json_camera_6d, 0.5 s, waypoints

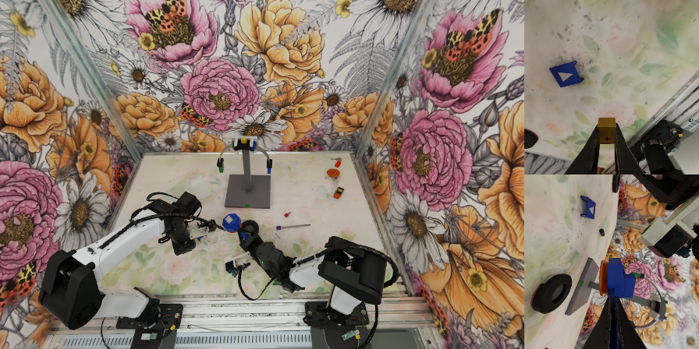R -73 205 824, -62 -47 63, -29 -62 -73, 7. L -261 254 820, 1 62 78, 44 70 -56, 19. Camera 887, 0 -64 -77
{"right": {"position": [-0.073, 0.205, 0.824], "rotation": [-0.732, 0.634, -0.249, -0.286, -0.617, -0.733], "gripper": 0.007}, "left": {"position": [-0.261, 0.254, 0.820], "rotation": [0.897, -0.348, 0.271, 0.441, 0.700, -0.562], "gripper": 0.019}}

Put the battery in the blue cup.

{"right": {"position": [-0.073, 0.205, 0.824], "rotation": [-0.733, 0.633, -0.249, -0.284, -0.617, -0.733], "gripper": 0.000}, "left": {"position": [-0.217, 0.185, 0.795], "rotation": [0.255, -0.777, 0.576, 0.965, 0.169, -0.199], "gripper": 0.000}}
